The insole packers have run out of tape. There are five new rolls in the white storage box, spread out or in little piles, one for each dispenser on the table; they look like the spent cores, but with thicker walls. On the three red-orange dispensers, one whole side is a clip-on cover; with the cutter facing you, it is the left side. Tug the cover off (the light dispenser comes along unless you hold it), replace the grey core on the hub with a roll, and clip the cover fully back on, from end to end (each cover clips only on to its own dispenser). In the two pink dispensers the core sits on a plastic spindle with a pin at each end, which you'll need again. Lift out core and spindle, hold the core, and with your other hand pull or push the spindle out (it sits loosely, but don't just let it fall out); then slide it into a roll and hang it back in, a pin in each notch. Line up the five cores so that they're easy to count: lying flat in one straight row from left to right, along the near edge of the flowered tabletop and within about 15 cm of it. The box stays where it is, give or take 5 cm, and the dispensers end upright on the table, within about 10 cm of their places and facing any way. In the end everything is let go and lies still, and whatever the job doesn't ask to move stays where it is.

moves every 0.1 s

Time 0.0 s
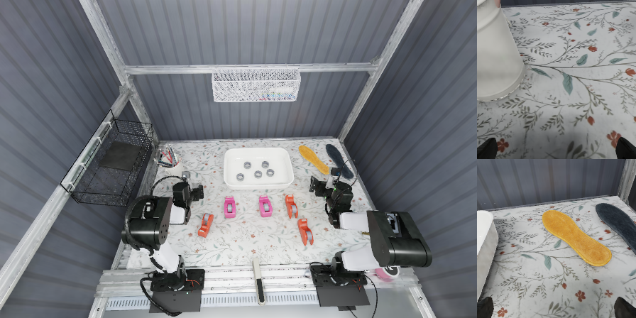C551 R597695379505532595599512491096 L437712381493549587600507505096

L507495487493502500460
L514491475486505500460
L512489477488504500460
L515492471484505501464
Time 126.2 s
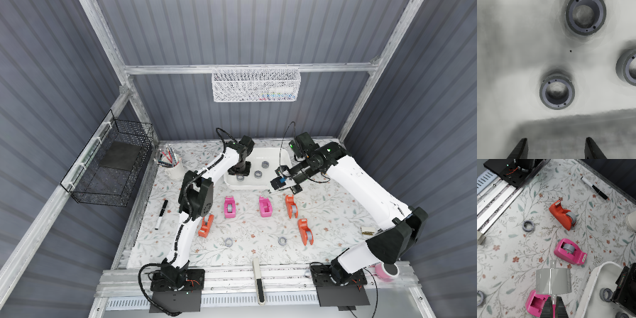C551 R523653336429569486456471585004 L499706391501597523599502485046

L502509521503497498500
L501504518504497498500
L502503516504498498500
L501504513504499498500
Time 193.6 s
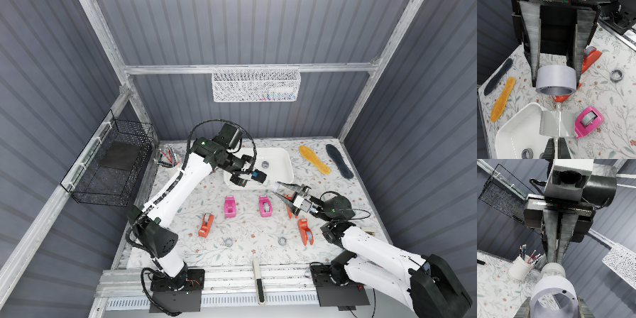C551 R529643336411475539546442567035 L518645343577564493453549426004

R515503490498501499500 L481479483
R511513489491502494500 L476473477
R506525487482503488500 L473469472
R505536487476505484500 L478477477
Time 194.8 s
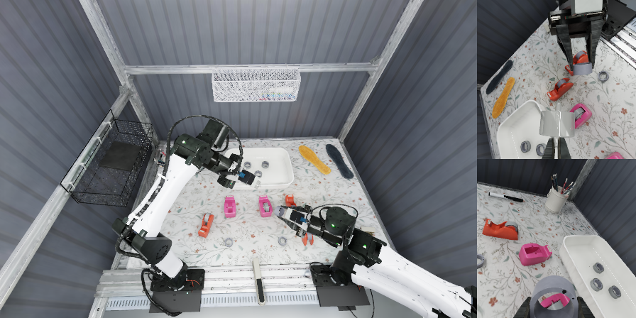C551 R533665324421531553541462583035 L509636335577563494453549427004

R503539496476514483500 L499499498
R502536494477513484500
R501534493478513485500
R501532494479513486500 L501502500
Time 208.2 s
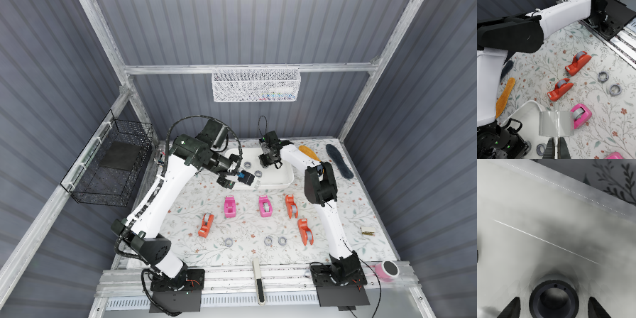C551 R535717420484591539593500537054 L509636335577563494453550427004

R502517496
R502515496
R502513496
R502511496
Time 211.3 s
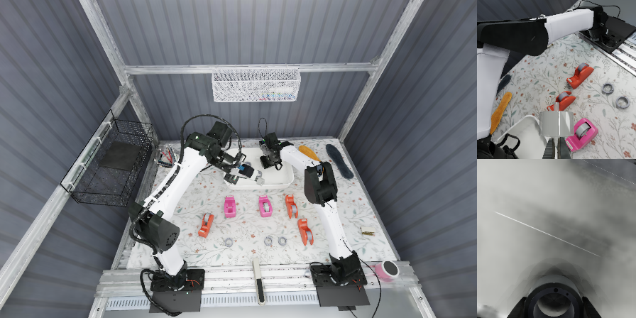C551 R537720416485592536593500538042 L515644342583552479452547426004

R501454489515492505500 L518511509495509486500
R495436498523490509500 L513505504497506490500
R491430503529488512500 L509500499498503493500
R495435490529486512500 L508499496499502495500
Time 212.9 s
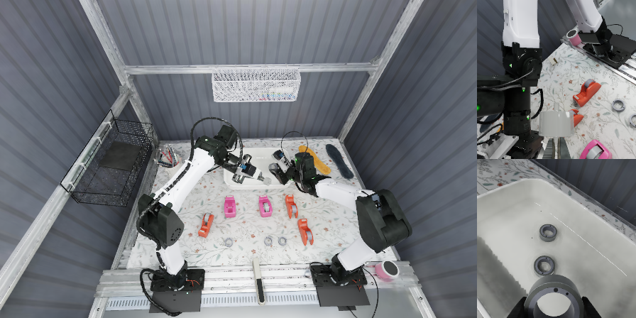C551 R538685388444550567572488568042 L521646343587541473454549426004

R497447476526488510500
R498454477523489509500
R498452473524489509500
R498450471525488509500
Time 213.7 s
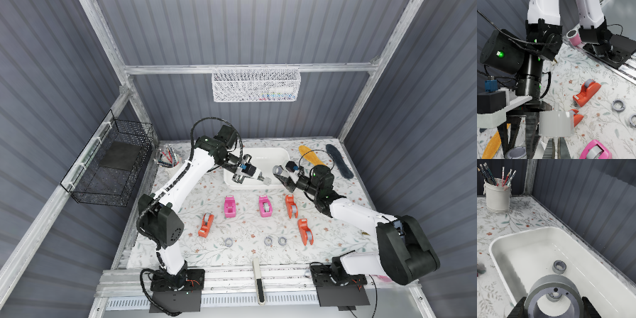C551 R538669372427519565560475576042 L521646343587541473454549426004

R500458465523489508500
R500457463524489509500
R501462465522490508500
R501460462523489508500
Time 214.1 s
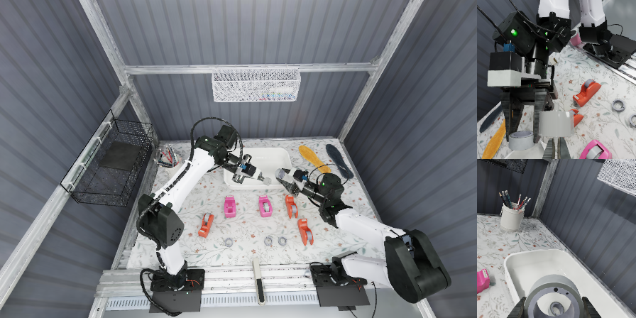C551 R538661362420504560555466576042 L521646343587541473454549426004

R501459459523489508500
R501463460521490508500
R500464457521490508500
R499465455521489509500
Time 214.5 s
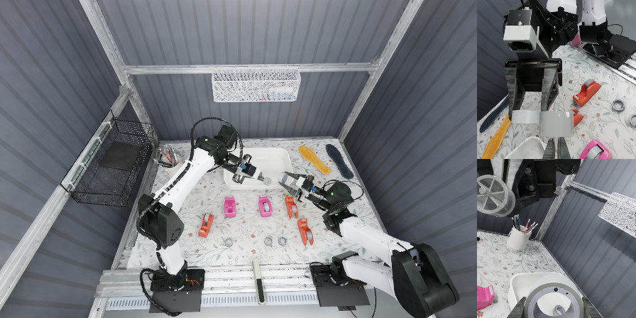C551 R538653352415489551550456575042 L521646343587541473454549426004

R499469457519490508500
R496472456519490508500
R492475457518491508500
R491480460516492508500
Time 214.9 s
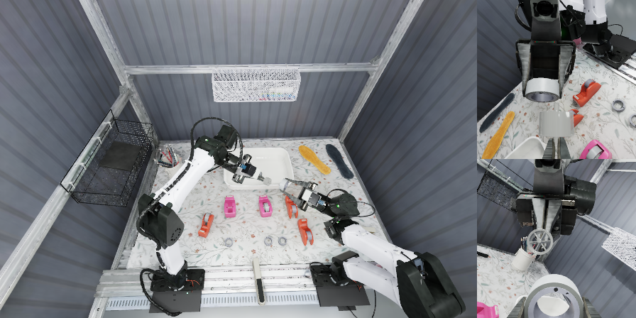C551 R535647340411477539545447572042 L521646343587541473454549426004

R494482466514494507500
R494484481511497506500
R493486491508499505500
R492489499506501504500
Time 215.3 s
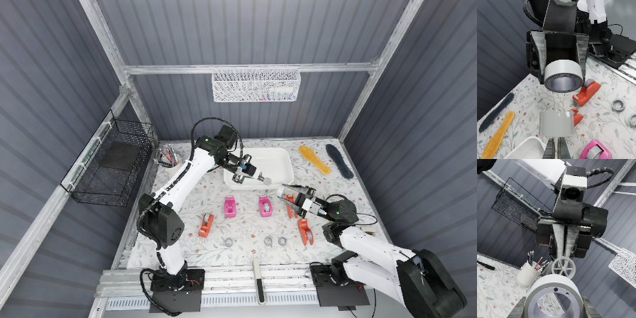C551 R532646334409473530541443572042 L521646344587541473454549426004

R496489502505503504500
R498485503505504504500
R498483504506504505500
R496484505505503505500
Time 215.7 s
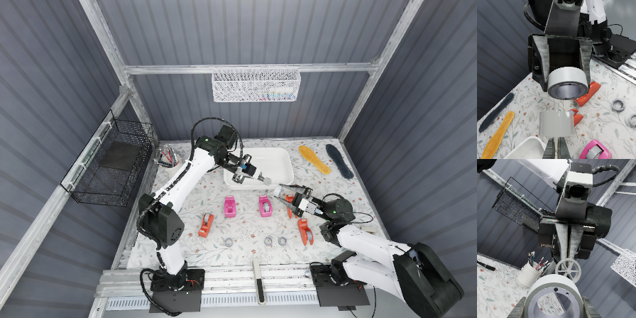C551 R530646335409472530541443572042 L521646344587541473454549426004

R496486506504503504500
R497485505505504504500
R500483502506504504500
R501485501505504504500
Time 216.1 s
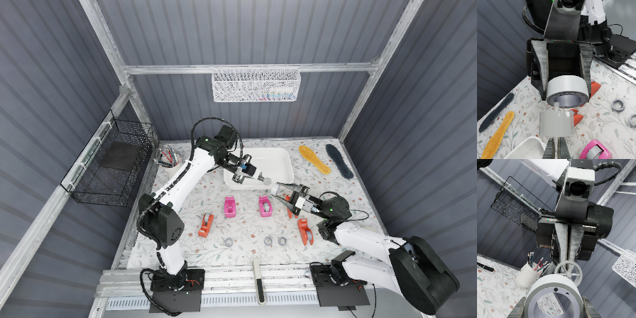C551 R528646336409472530541443571042 L521646344587541473454549426004

R502487501504503504500
R502487501504503504500
R502487501504503504500
R503487500504503504500
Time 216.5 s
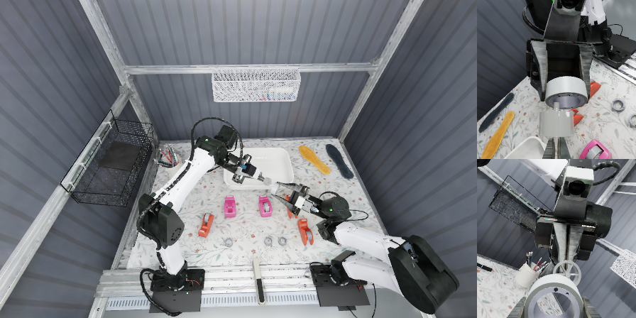C551 R528645337409471531542443570042 L521646344587541473454549426004

R503487500504502504500
R502490499503502503500
R502493499
R501497499
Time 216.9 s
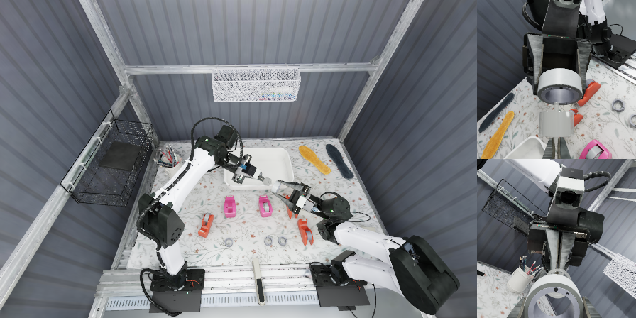C551 R528643336411468532545442568042 L521646344587541473454549426004

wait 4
L501500499
L502500498
L504500497500501500500
L505500496
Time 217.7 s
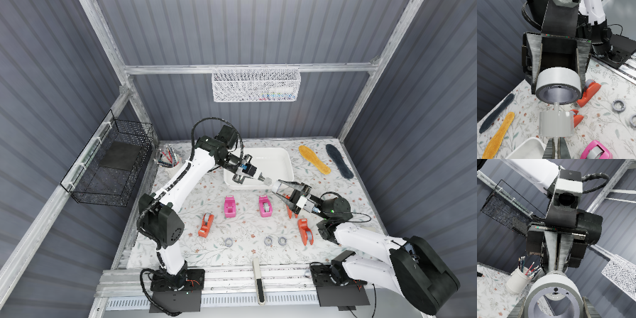C551 R529642336411467532545442567042 L521646343587541472453549427004

L505500496500501500500
L505501497
L504501498500501500500
L504501497
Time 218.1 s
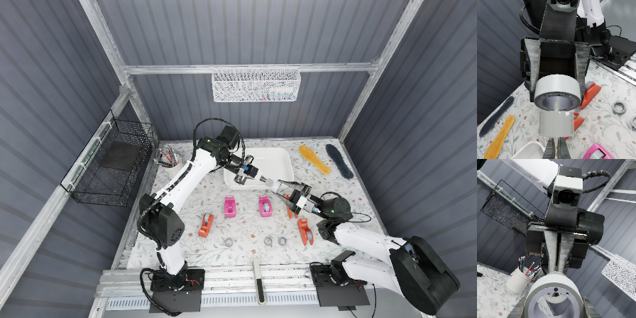C551 R529642336411467532545442567042 L522646342587541471452550428004

L504502497
L505502497
L505502497499501500500
L505502497
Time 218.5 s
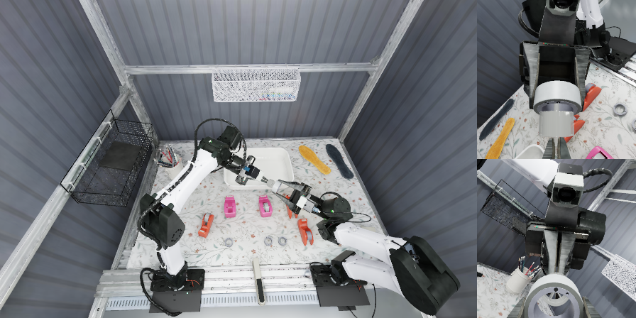C551 R529642336411467532545442567042 L524646341587540470452551429004

L504503498
L505504498
L505505499
L505505499
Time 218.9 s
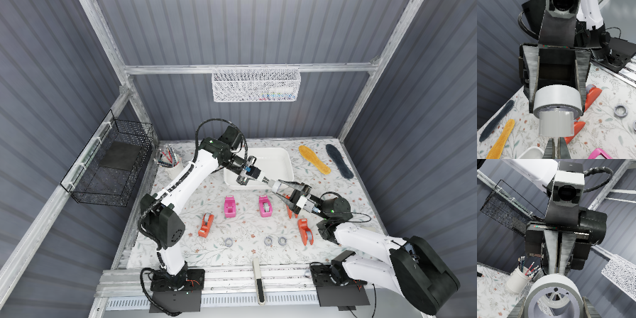C551 R529642337411467532546442567042 L524646341586540470452551429004

L505506499
L506507498
L506506497500499502500
R499502499 L506504496501498504500
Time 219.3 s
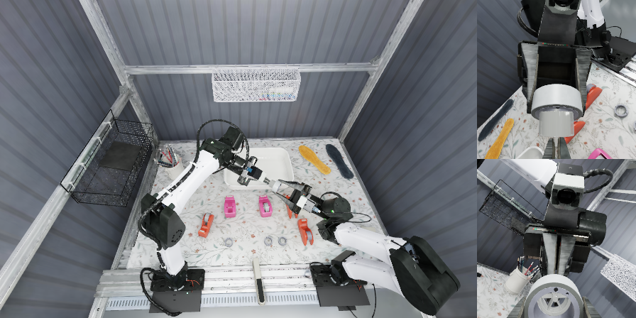C551 R529642337411467532546442567042 L526647341586541470451551429004

R499502499 L505501495502496505500
L503500495503495506500
L502498496504494506500
L501497496505494506500
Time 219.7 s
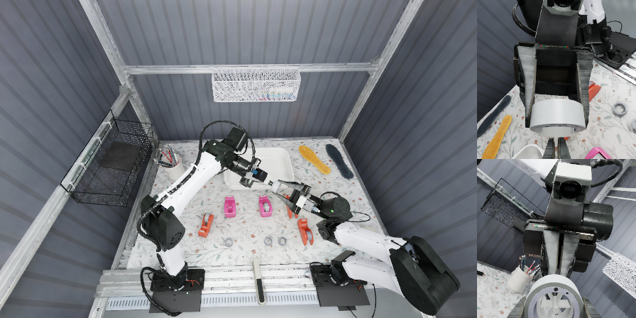C551 R528643337411468532545442568042 L527647340585546473450549429004

L500497497504495505500
L498498499503496503500
L498497500502497501500
L497497500502497501500
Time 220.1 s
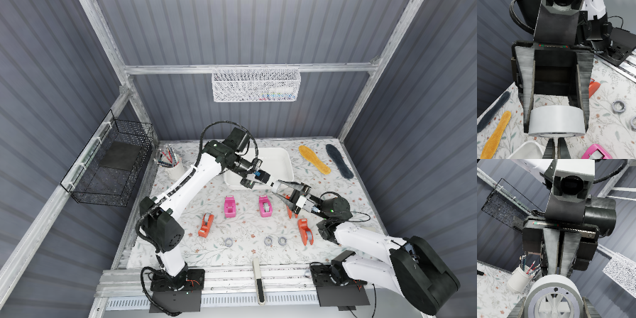C551 R528643337411468532545442568042 L528647339584549475450549428004

L497497500502497501500
L498497499
L499498499
hold
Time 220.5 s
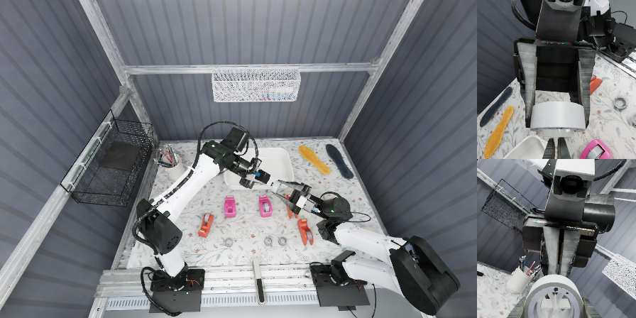C551 R528643336411468532545442568042 L527647339584550479452550428004

hold
hold
hold
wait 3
L500499499500501499516
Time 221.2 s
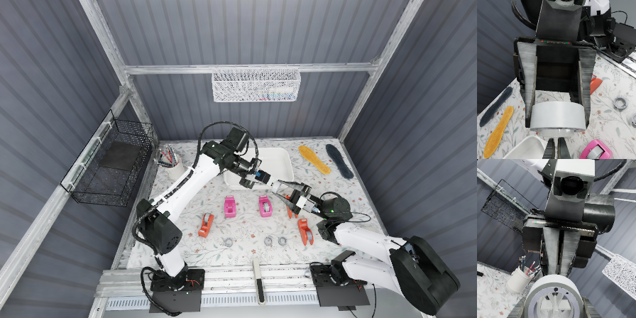C551 R528643336411468532545442568042 L527647339584550479452550428006

L500499499500501499516
L500499499500501499511
hold
hold
hold
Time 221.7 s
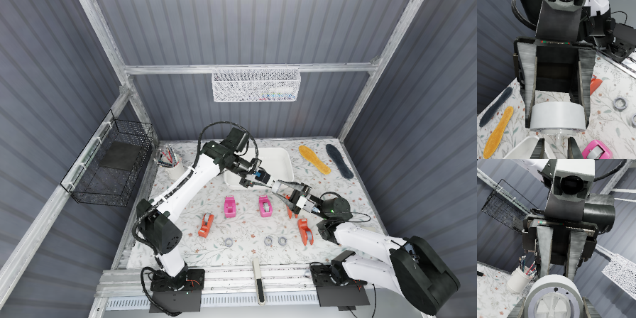C551 R528643336411468532545442568042 L527647339584550478452550428019

L496498500
L492497502
L489496503499498500500
L487495503498497501500
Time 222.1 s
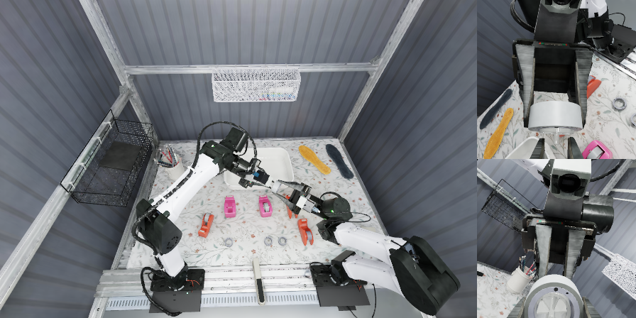C551 R528643336411468532545442568042 L526646339584549478452550428019

L483494503495489502500
L480495502492483503500
L480496502490477504500
L482495507490473505500
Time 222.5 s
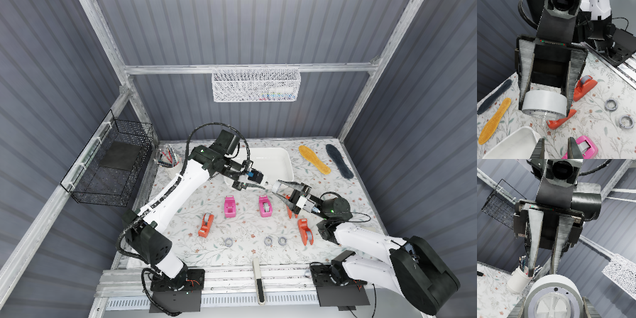C551 R528643336411468532545442568042 L520644336586549485461544420019

L484497511490471505500
L485499513489470506500
L485500513489469506500
L486499512489469506500
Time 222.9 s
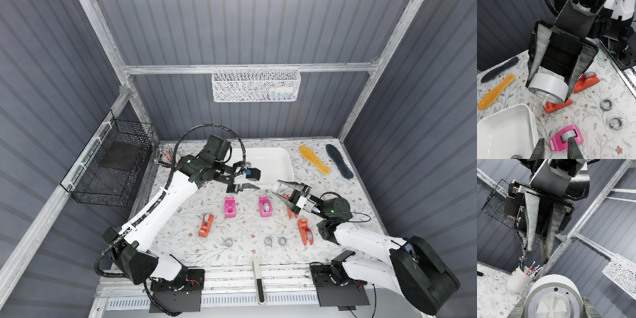C551 R528643336411468532545442568042 L515642336585552501481534408019

L487498510489468506500
L490496508489469506500
L492495506489468506500
L493495506488468506500
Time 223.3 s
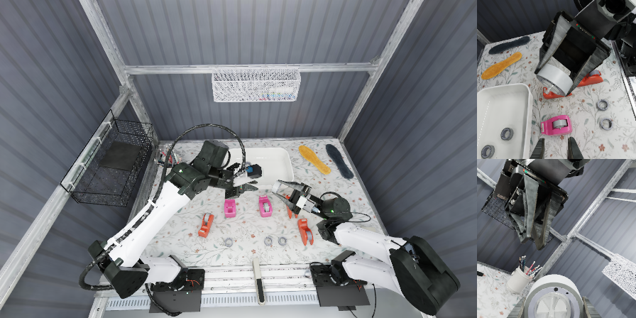C551 R528643336411468532545442568042 L513640334581557516502524403019

L495495505488467506500
L496493506489466506500
L499490506490465506500
L500489507491464505500
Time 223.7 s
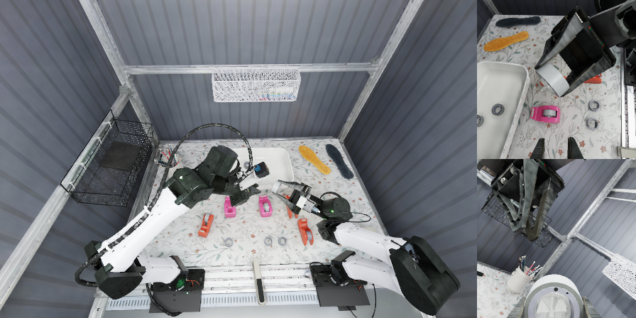C551 R528643336411468532545442568042 L514638329573563527524514404019

L503492510490464505500
L505499513489463506500
L508503514489463507500
L508503514490464507500
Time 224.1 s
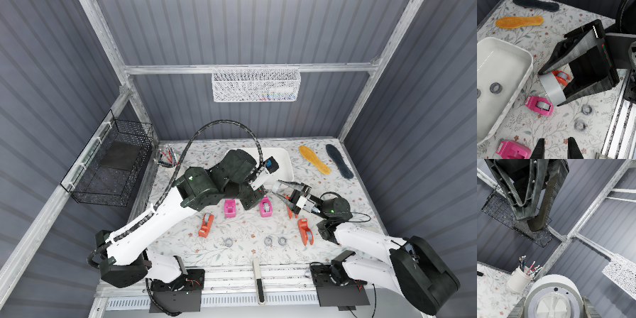C551 R528643336411468532545442568042 L519636327561570536547504412019

L509502514491464507500
L508502514492464507500
L502504514495471506500
L500507514496474506500
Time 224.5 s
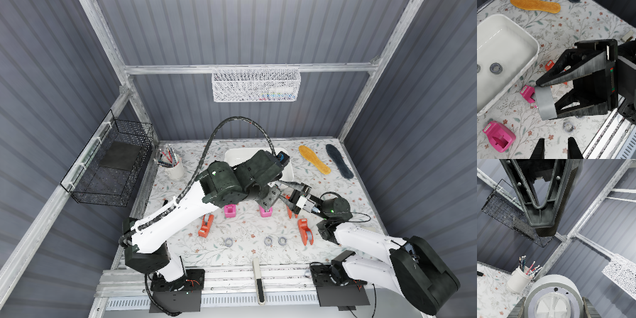C551 R528643336411468532545442568042 L524635327549577542567498426019

L498507514497477506500
L503503513498479505500
L504505511498481505500
L501509512499484505500
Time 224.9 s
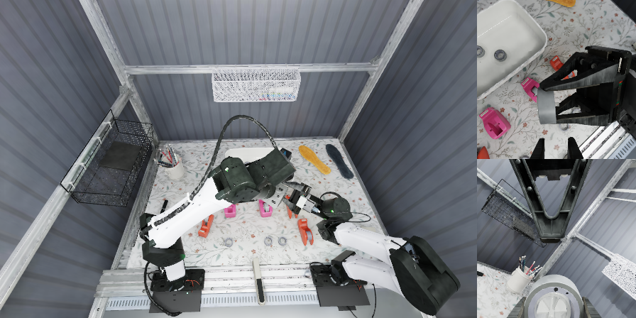C551 R528643336411468532545442568042 L527635328541580544577496436019

L499510513501487505500
L498511514502490505500
L501508514503492504500
L501506514504493503500
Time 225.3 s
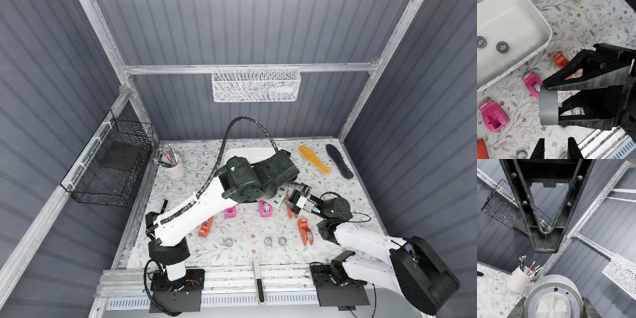C551 R528643336411468532545442568042 L527638329537582544580496441019

L501505513504494503500
L500503513505494502500
L500503513505494502500
L500503513505495503500
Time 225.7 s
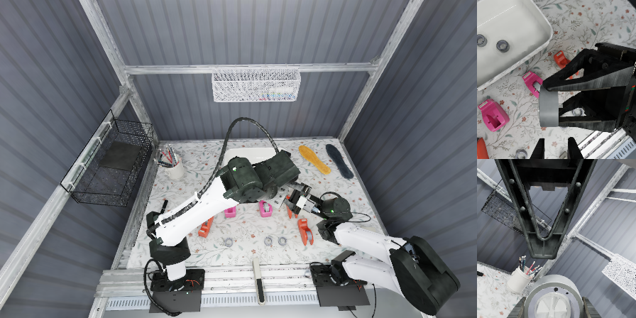C551 R528643336411468532545442568042 L527638329536582544581496441019

L500501513505495502500
L501501511504495502500
L501500509503496501500
L501499506502498500500
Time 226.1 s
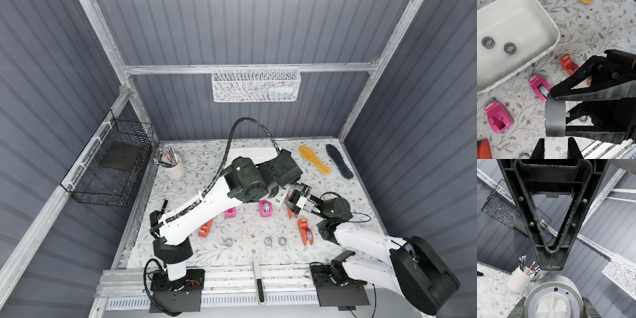C551 R528643336411468532545442568042 L527639331532582548583500444019

L499498503
L500497500
L500498499
L500498499
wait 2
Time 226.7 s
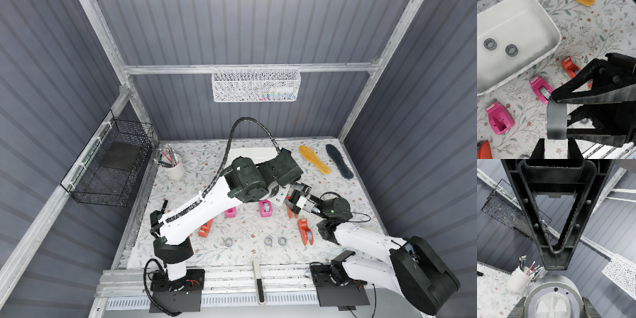C551 R528643336411468532545442568042 L527639332533581549583500445019

hold
hold
hold
L501504502500500500517
L502507505500499500517
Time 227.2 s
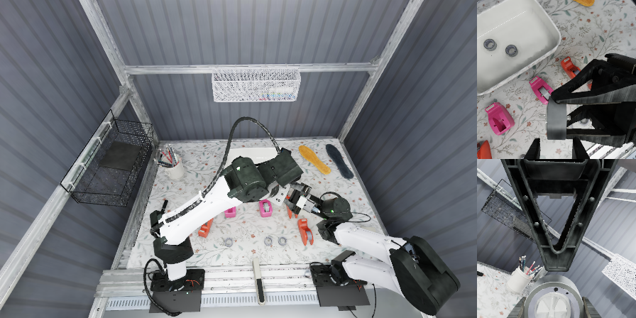C551 R528643336411468532545442568042 L528639332533581549583500445031

L503509505500499500509
L502509505
L502508506
L501507506
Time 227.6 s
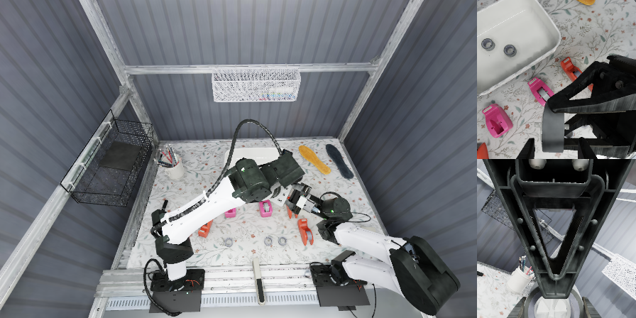C551 R528643336411468532545442568042 L529642333532581549584500445035

L500505505
L500505505
L500505504
L499504503
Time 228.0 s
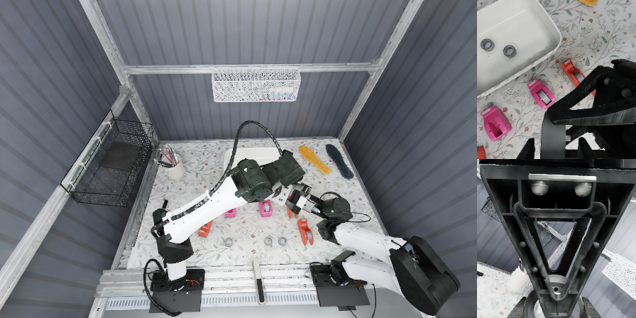C551 R528643336411468532545442568042 L530644335532581549584500446035

L498502502
L497498501
L497499500
L496499500
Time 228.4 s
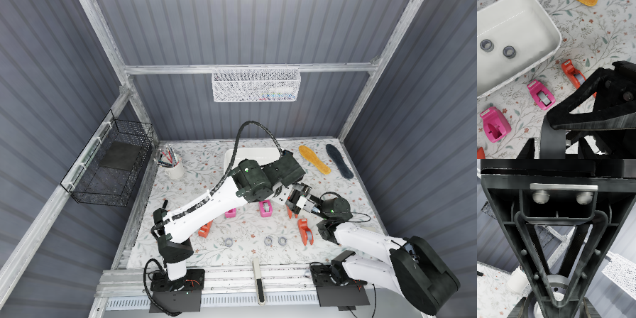C551 R528643336411468532545442568042 L530644335532581550584500446035

L496499500
L496499499
L498499499
hold
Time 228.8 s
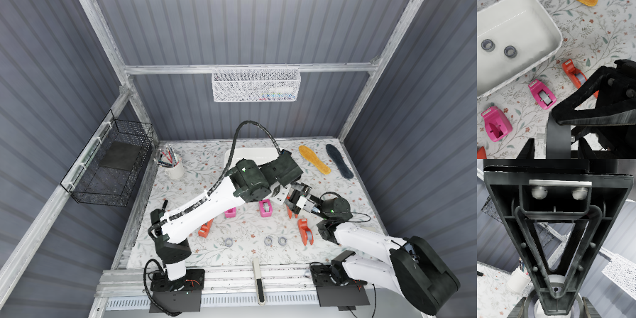C551 R528643336411468532545442568042 L529644335532581550584500446035

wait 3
L501501500499501500500
L501501500499501499500
hold
hold
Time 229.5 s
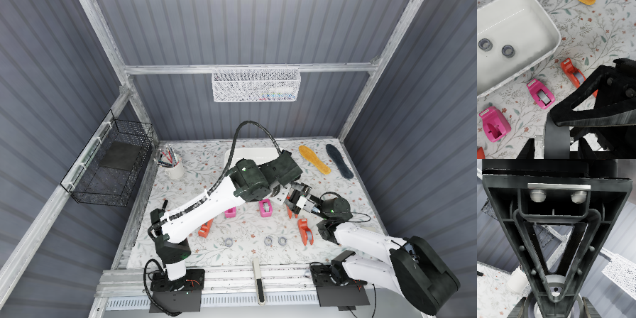C551 R528643336411468532545442568042 L529644335533581548583499445035

hold
hold
hold
hold
hold
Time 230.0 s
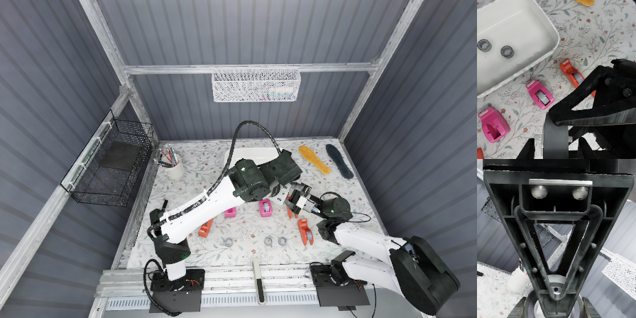C551 R528643336411468532545442568042 L530644335534581548583498445035

hold
hold
hold
L500501500500500500465
L500501500500500500465
